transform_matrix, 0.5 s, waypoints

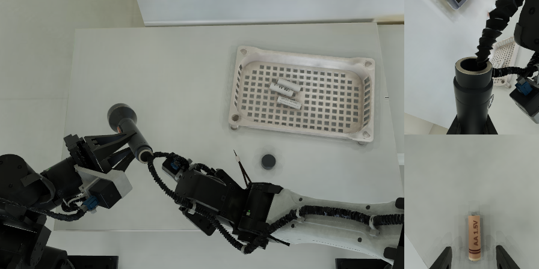R 152 56 28, 29 44 -85, 79 -61 -4, 47. L 202 146 205, 55 -83 -11, -63 -32 -71, 21. Camera 1 4 853, 31 5 -95, 1 -100 -5
right matrix: 0.531 0.795 0.293 0.152 0.664 -0.606 0.438 0.056 0.526 -0.038 -0.850 0.028; gripper: 0.047
left matrix: -0.554 -0.626 0.550 0.202 -0.459 -0.322 -0.828 0.146 0.695 -0.711 -0.109 0.205; gripper: 0.021

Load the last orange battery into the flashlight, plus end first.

right matrix: 0.530 0.799 0.284 0.152 0.679 -0.600 0.422 0.056 0.508 -0.030 -0.861 0.018; gripper: 0.014
left matrix: -0.553 -0.626 0.549 0.202 -0.459 -0.321 -0.828 0.146 0.695 -0.710 -0.110 0.205; gripper: 0.000
